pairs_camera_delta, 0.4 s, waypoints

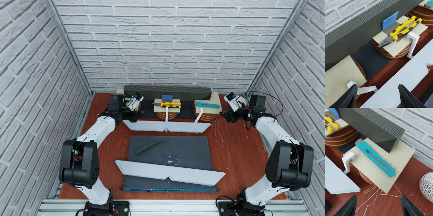R 350 11 915, -41 -16 90, 79 -55 27, 65. L -135 8 913, 46 -14 88, 73 61 -29, 63. Camera 890, 1 -63 -78

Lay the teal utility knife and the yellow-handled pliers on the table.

R: position x=-23 y=-31 z=+32 rotation rx=-6.1 ry=-14.3 rz=-23.4 grip=-13 | L: position x=+83 y=-36 z=+36 rotation rx=-4.5 ry=+13.3 rz=+26.2 grip=-11
